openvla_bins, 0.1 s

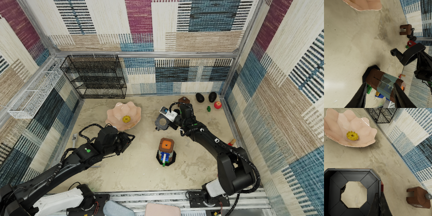R 33 49 882, -57 -18 80, 51 -84 18, 3. L -164 168 792, 49 -5 87, 55 -76 -36, 38. Camera 893, -1 -64 -77

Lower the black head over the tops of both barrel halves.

117 126 120 143 116 110 0 119 119 135 109 142 115 105
